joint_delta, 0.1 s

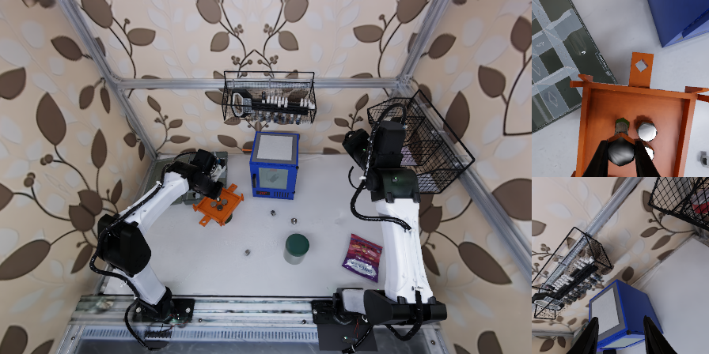R joints 0 76 102 -47 1 47, 378 -306 440, 93 0 -36, -27 -68 -68, 40. L joints -23 100 90 -58 -1 1, 383 154 165, 36 -13 -93, -39 -92 -2, 24. Camera -127 -61 895, 63 2 -78, 1 -100 -2

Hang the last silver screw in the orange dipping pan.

R500500500500500500499 L500506484521500500476
